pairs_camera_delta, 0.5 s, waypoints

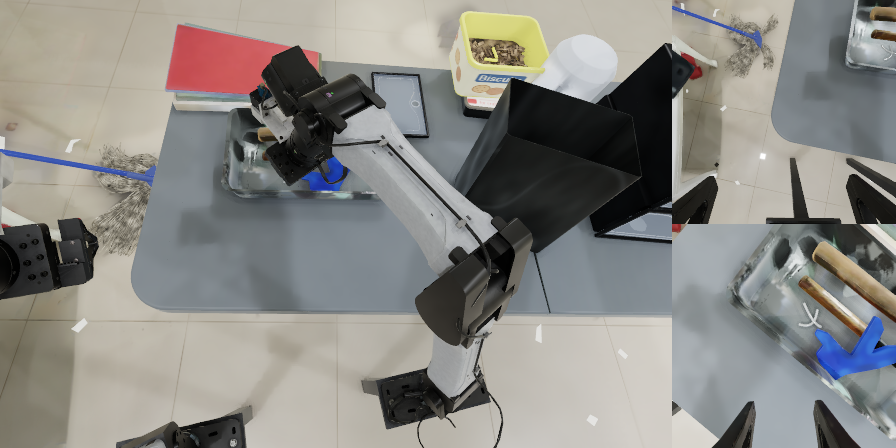R -81 -107 621, -34 10 93, 74 -59 34, 44. L -337 31 399, -20 -8 98, 97 -14 19, 94. Camera 724, 9 -41 -91

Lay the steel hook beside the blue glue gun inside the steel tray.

R: position x=-1 y=+0 z=+2 rotation rx=-0.1 ry=+0.0 rz=-0.1 grip=+1 | L: position x=+0 y=+0 z=+0 grip=+1
